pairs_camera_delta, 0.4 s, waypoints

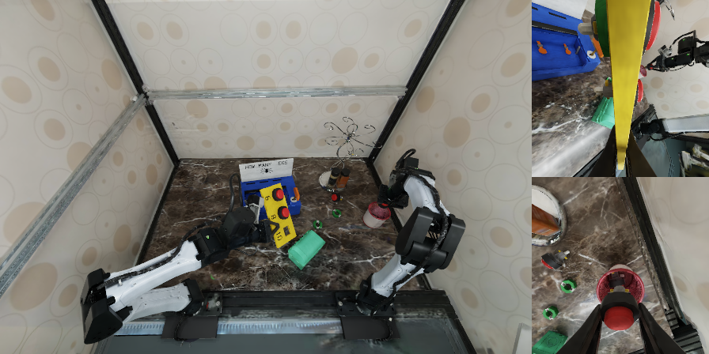R 495 107 865, 12 44 89, 92 28 -26, 44. L 31 167 700, 73 -4 68, 66 -21 -72, 8. Camera 883, -1 -65 -76

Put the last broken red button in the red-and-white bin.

R: position x=-1 y=+3 z=+1 rotation rx=-0.5 ry=-0.1 rz=+0.3 grip=-14 | L: position x=+0 y=+0 z=+0 grip=-8
